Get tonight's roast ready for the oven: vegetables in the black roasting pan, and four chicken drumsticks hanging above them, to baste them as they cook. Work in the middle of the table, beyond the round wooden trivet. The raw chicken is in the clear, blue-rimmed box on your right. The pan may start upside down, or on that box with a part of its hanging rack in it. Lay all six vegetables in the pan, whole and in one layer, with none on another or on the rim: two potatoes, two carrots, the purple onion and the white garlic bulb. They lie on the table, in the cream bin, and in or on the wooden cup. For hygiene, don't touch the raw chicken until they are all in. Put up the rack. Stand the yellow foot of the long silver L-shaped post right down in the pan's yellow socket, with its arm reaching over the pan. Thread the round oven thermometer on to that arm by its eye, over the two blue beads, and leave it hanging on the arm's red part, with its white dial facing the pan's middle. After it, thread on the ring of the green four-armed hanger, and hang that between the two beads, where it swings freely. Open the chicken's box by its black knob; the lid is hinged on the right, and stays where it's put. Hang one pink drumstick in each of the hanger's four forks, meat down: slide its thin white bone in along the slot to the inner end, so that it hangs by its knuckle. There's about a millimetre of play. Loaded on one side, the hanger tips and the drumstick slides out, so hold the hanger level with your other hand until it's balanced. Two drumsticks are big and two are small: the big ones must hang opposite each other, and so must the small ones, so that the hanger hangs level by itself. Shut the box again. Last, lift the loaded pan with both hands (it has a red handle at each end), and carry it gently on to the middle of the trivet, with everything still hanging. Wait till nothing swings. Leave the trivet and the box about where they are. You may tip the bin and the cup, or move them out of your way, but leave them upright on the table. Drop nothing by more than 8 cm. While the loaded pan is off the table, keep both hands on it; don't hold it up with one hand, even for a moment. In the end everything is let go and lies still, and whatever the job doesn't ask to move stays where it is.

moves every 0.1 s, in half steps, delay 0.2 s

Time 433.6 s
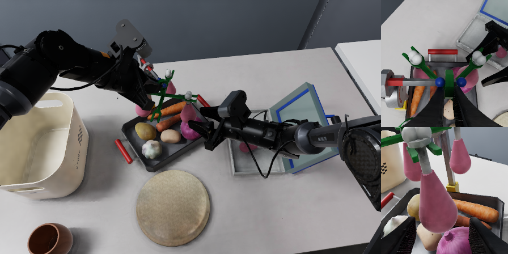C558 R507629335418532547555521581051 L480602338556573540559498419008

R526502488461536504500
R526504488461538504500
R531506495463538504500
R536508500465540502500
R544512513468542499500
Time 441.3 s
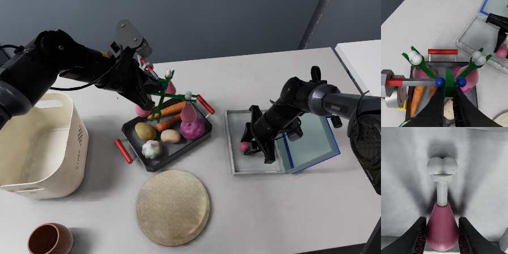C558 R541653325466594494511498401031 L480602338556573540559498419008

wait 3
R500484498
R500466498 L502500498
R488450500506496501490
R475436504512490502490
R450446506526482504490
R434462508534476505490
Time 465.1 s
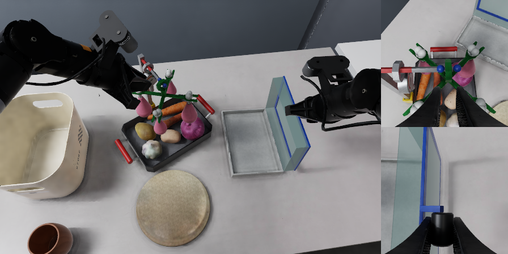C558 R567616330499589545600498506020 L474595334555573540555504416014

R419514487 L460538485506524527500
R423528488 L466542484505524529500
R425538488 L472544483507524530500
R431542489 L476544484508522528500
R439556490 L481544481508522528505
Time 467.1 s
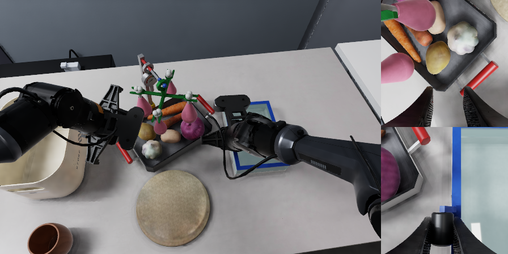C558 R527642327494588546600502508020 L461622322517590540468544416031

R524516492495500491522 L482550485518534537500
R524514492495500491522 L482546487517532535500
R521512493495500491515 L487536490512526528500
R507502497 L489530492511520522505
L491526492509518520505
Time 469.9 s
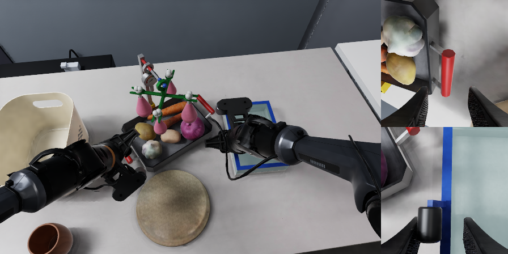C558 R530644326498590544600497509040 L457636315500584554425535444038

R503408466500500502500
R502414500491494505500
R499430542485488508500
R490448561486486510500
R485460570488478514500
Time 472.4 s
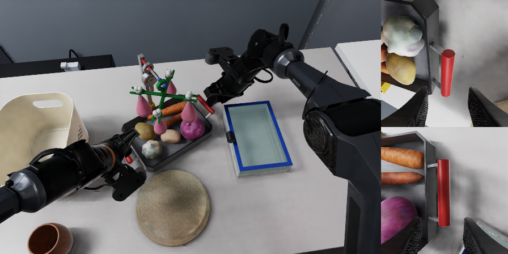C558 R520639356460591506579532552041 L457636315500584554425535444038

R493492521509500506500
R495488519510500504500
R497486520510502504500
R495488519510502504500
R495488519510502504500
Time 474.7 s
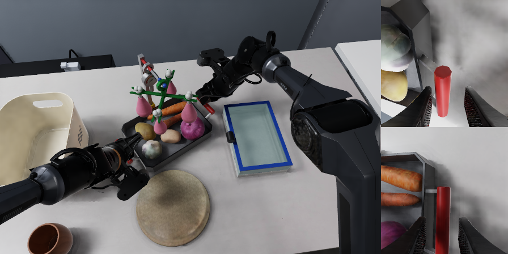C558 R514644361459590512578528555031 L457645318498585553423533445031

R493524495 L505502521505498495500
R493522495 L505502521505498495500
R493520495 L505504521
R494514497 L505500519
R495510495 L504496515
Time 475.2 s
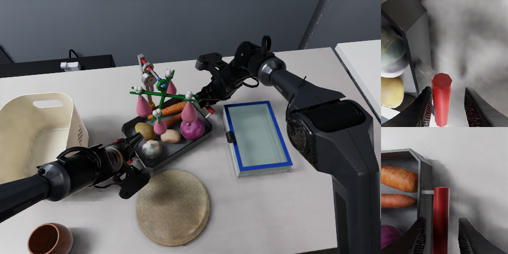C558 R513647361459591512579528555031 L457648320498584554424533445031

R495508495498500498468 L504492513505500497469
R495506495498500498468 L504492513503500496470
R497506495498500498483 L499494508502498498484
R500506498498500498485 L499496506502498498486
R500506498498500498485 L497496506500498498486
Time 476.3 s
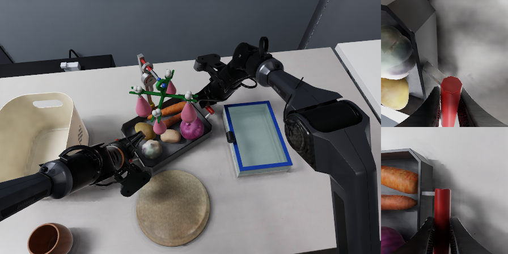C558 R513648361459591511579528555015 L458648321500584555423535446015

R502504498 L499496504
R500504498 L502496502
R500504498
R501504496
R502504498
R502504498
R500504498
R501504496
R500500498 L502496502
R500498498 L502492502
R500490498 L502486502
R500484498 L502480500
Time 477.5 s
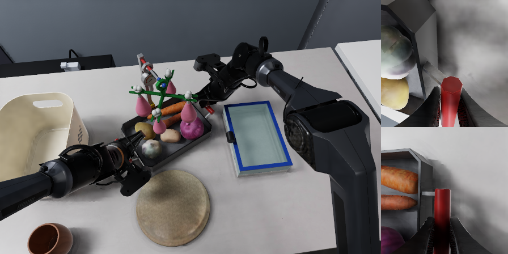C558 R513648361460591512579528554015 L458648322500584555423535446015

R502476498 L500472500
R500468498 L500466502
R498460498 L500458502
R498452498 L500450502
R498446500 L500446502506502501490
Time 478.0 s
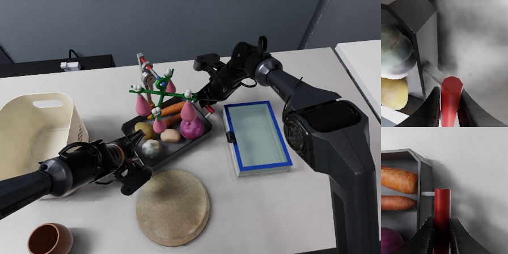C558 R513648360461591511580528554015 L458647321499585553424534444015

R498440502506498503490 L501442504508502499490
R498438500508498503490 L500442500509502497490
R497434495510498504490 L497444495511502498490
R496438487510498504490 L496450489511502498490
R493444479510498504490 L493458481511502496490
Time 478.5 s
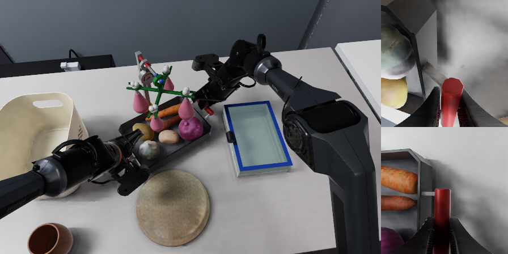C558 R512646358461592507580530552015 L457644319497586551424531443015

R491454468510498504490 L490466472509504495490
R490456464510498504490 L489470468509504495490
R490458460510500504490 L487470466511504496490
R491458456512500504490 L490470464511504496490
R493458452512500504490 L490472460511506496490
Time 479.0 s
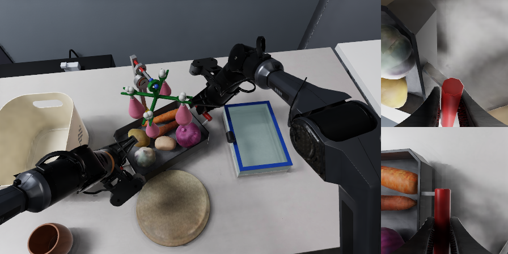C558 R510644349462592507581530551015 L454642311498587550423531444015

R494460448512502504490 L493474456511506496490
R497462445512502504490 L495474455511508496490
R501462441512502504490 L497476453511508496490
R506464440510502504490 L500476451509508495490
R508466438510502504490 L504478450509508495490
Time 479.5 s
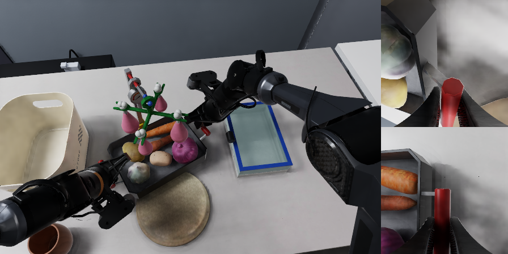C558 R509643336462592509583529548015 L452641300499586551421531447015

R512468437510504504490 L508480451509508495490
R514470437510504504490 L510480451509508497490
R518470440510504504490 L514480452509508497490
R520472440510502504490 L516480452507508497490
R521474443509502506490 L517482454507508497490
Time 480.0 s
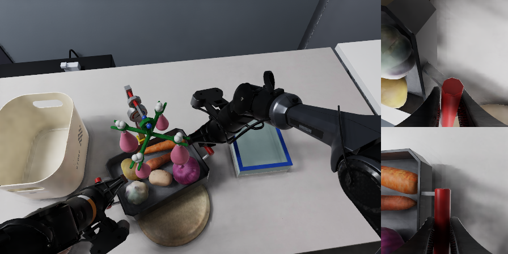C558 R512641322463592512585528544015 L453640288502586551419532451015

R521476443509502506490 L519482456507508497490
R523476447510502504490 L521484459507508497490
R522476451510502504490 L522484461507508497490
R521476457510500504490 L523484467509506497490
R520476463510500504490 L521484471509506497490
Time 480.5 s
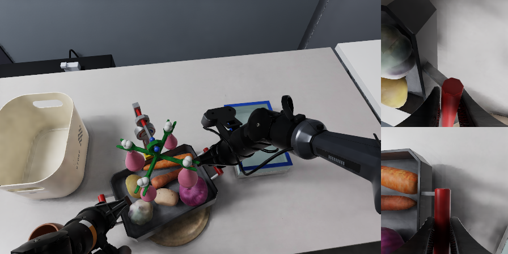C558 R517641310464592513587528540015 L457640279505586551417532455015

R517480470508500503490 L518488477507506497490
R514484474508500503490 L515490480507506497490
R511490482508500503490 L512494486506504499490
R508494487508500503490 L509498491506504499490
R503496494507498505490 L504502499506504499490
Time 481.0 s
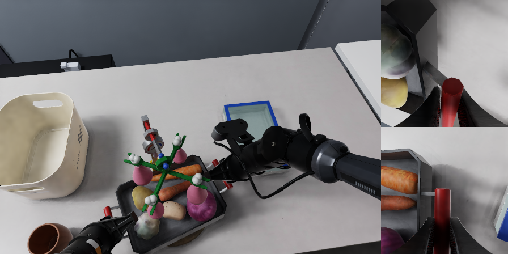C558 R522641301465592515588528538015 L461640272507586551416533457015

R500500500507498505490 L503506505506504499490
R500504502508496503490 L503510505506502499490
R500508502506496503490 L502514502
R498510500506496503490 L502516502
R498508500504496503490 L502514502
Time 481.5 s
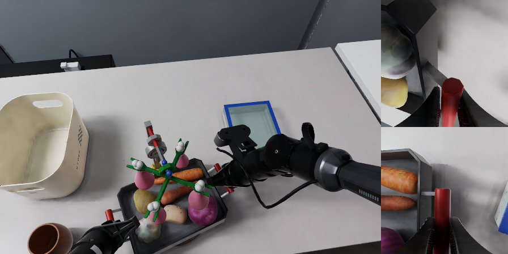C558 R522643300464592516588528538015 L461643272507585553415533458015

R498504502504496503490 L502510502
R496502501504496503490 L502508502
R496506499 L502512500
R499508496 L502512498
R499508494 L500512498
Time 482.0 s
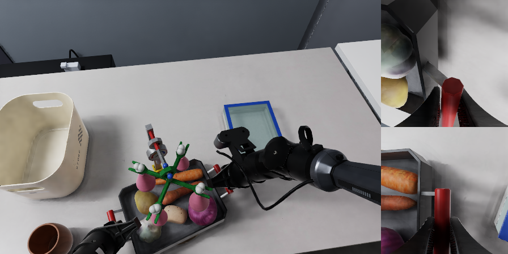C558 R522645301463591518588528539015 L461645272507584554416534459015

R501508492 L499510496
R502506490 L499510494
R502506490 L499508494
R502506488 L499508494
R502506488 L499508494
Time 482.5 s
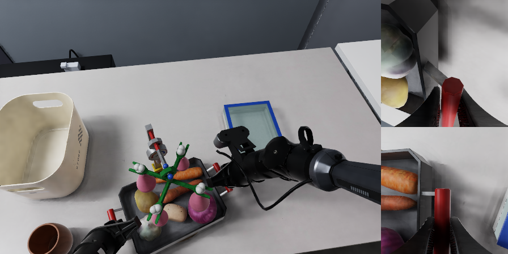C558 R522645302463591520588527540015 L461645273507583555416535459015

R502506490 L499508494
R502506490 L499508494
R502506490 L499508494
R502506490 L499506494
R502506490 L499506496
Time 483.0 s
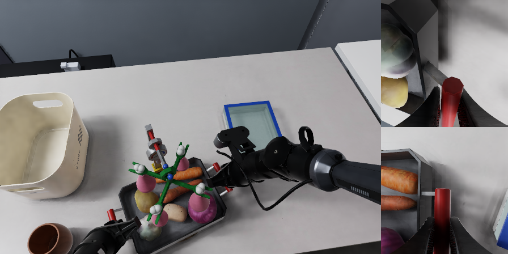C558 R522645302462591520587527540015 L461645273508583555416535459015

R504506490 L499506496
R504506490 L499506496
R504506490 L499504496
R502506490 L499504496
R502506490 L499504496
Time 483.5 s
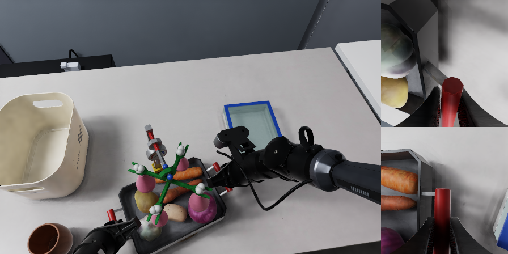C558 R522645302462590520587527540015 L461645273508583555416536458015

R504506490 L499504496
R504506490 L498504498
R502506490 L498504498
R502506490 L498504498
R504506490 L498504498
R504506490 L498502498
R502506490
R502506490
R504506490496500499515 L500502498500502502516
R504506490496500499515 L500502498500502502516
R504506490496500499513 L498502500500502502513
R498496500 L497494506
R495492503 L497492506
R495492505 L499492506
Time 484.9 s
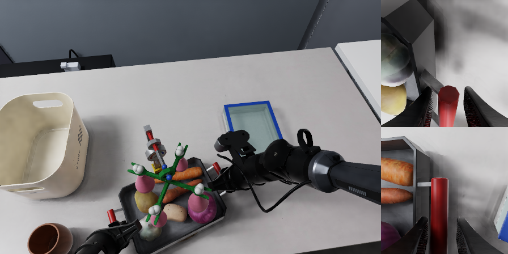C558 R523647300463591517588527540028 L462647272509584553416535459029

R497492506 L499492506
R501484504 L498486500
R504476501 L497478495
R513456496 L496458485
R525442496 L496444475
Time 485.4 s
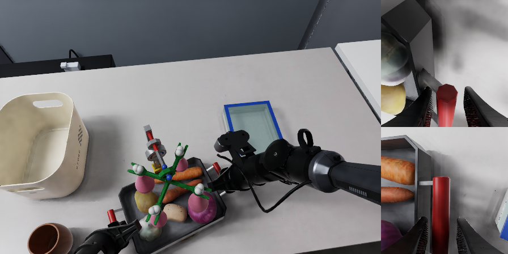C558 R523646299463591517587528540028 L461646271508584553415534459029

R540432492507502497500 L484436485
R550428490509500493500 L472436498
R561428487514500490500 L456440523
R569432485514500488500 L442442543
R556452489512500490500 L448450546
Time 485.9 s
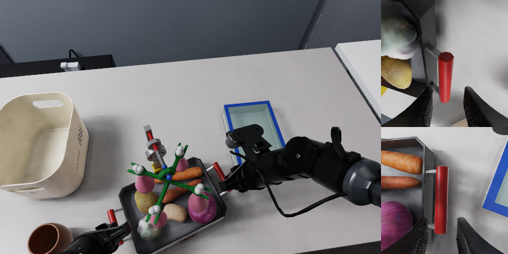C558 R530634296464591519587525542028 L457635270508584554416535459029

R538472492507500493500 L459460538
R523486496505500497500 L473468528
R517490497 L480474523
R514492498 L483478519
R512494498503500496500 L487480516
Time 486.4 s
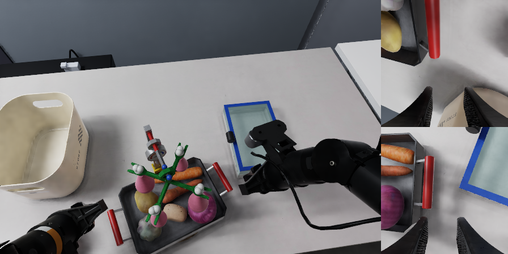C558 R537627295468592524588520544028 L448628277508584553415533459029

R510496500 L490482515
R508496501 L492482513
R504496503 L490482513
R504496503 L490482513505500497500
R504496503 L492484511
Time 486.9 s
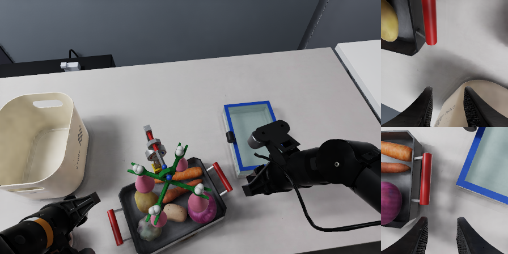C558 R538627294469592523587518545028 L445627279508585553415533459029

R502498502 L496486510
L503486509
L505488507
L505488507
L503488507
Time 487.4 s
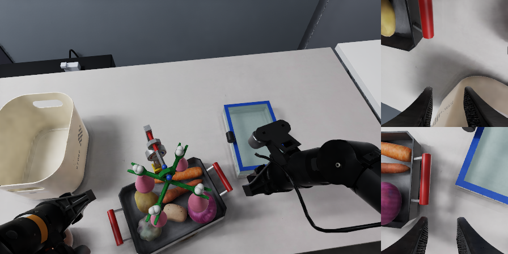C558 R538626294469592524588518545028 L443626280508585552415533459029

L503488507
L503490505
L502494502
L502498502
hold
hold
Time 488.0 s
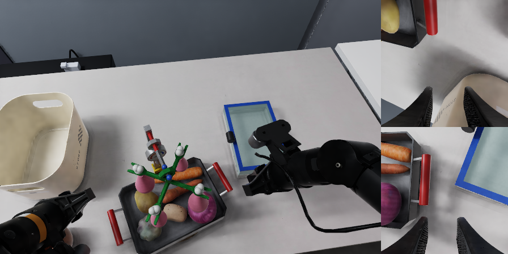C558 R538626294469592525588518545028 L444625280508584554415535459029

hold
hold
hold
hold
hold
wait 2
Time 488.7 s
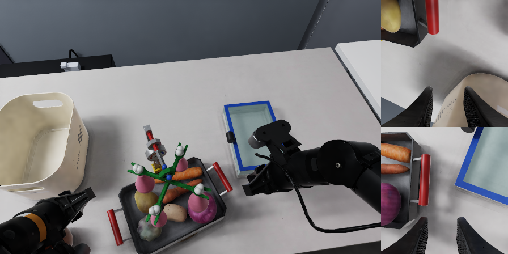C558 R538626294469592525588518544028 L444625280509584554416535460029

hold
hold
hold
hold
hold
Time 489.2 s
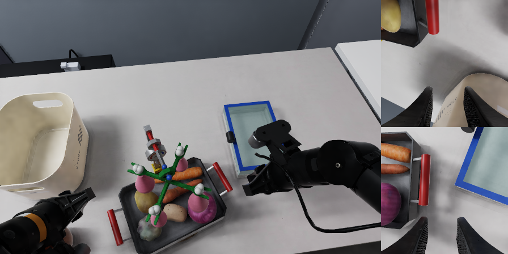C558 R538626294469592525588518544028 L444625280509584554416535460029

done
